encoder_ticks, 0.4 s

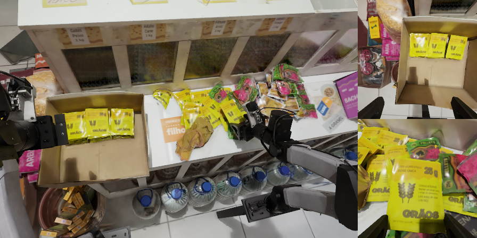R joints -5 75 21 16 -19 -18, 330 -277 62, 76 27 -59, 35 -94 3, 75. L joints 12 77 100 -84 6 10, 278 355 310, 47 1 -88, 1 -100 -1, 92. Camera 19 134 815, 42 -19 -89, -21 -97 11
1993,2902,2286,2229,1836,1848,75,2186,2926,3182,1090,2114,2164,92

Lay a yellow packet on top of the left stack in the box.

1994,2901,2288,2229,1835,1843,70,2186,2926,3182,1090,2114,2164,92
